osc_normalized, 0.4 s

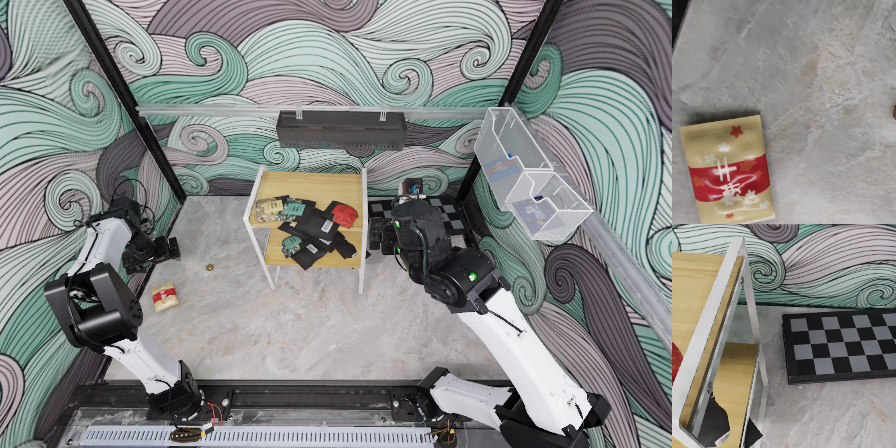R 277 -197 398, 90 3 -44, 3 -100 1, 90. L 341 456 131, 18 6 -98, 44 -90 2, 90. Camera -133 -61 873, 65 0 -76, 0 -100 0

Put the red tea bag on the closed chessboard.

[0.020, 0.336, 0.045, -0.002, 0.040, -0.032, -1.00, -0.047, 0.140, -0.037, -0.092, 0.221, 0.118, -1.00]
